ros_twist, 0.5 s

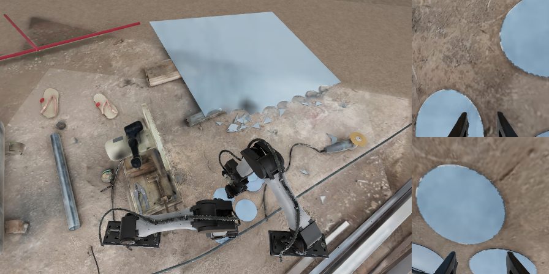R 254 -100 53, -15 11 -98, 54 -82 -17, 51. L 151 28 44, 61 18 -77, -8 -95 -29, 31. Camera -111 44 1224, 52 1 -85, 5 -100 2

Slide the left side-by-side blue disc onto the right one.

right_twist: {linear: {x: 0.000, y: -0.006, z: 0.004}, angular: {x: -0.06, y: -0.03, z: -0.16}}
right_gripper: {position: 0.050}
left_twist: {linear: {x: 0.055, y: 0.005, z: -0.001}, angular: {x: -0.23, y: -0.24, z: 0.31}}
left_gripper: {position: 0.032}
